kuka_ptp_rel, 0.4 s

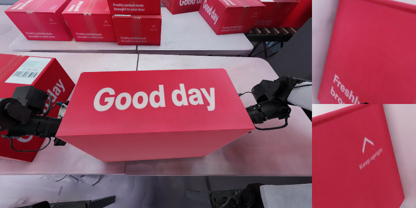R joints -17 92 60 -71 -42 -4, 249 -265 111, 3 69 -73, -29 -69 -66, 0. L joints 5 83 50 -54 45 -16, 247 208 111, 10 -70 -70, 29 -66 70, 0. Camera 69 -4 555, 54 -6 -84, -6 -100 3

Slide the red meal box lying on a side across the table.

R: PTP_REL {A1 2.30, A2 -0.72, A3 -0.78, A4 1.65, A5 -0.64, A6 -0.38}
L: PTP_REL {A1 -2.90, A2 -1.36, A3 -0.74, A4 2.44, A5 -0.84, A6 -0.76}
